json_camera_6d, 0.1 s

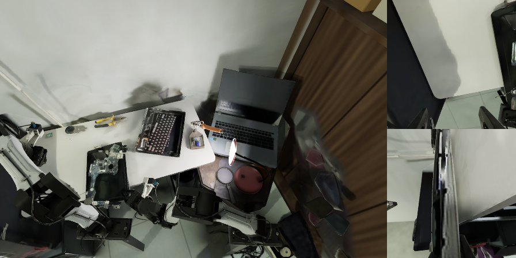R -305 280 921, -83 -37 42, 15 58 80, 19. L -597 118 784, -23 40 89, 97 15 19, 60. Camera 948, 1 -57 -82
{"right": {"position": [-0.305, 0.280, 0.921], "rotation": [0.543, -0.723, 0.426, 0.147, 0.582, 0.800], "gripper": 0.019}, "left": {"position": [-0.597, 0.118, 0.784], "rotation": [0.062, -0.905, 0.420, 0.970, 0.154, 0.188], "gripper": 0.060}}

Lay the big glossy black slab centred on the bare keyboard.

{"right": {"position": [-0.307, 0.256, 0.892], "rotation": [0.548, -0.672, 0.499, 0.007, 0.600, 0.800], "gripper": 0.000}, "left": {"position": [-0.599, 0.117, 0.785], "rotation": [0.066, -0.906, 0.418, 0.969, 0.157, 0.189], "gripper": 0.060}}
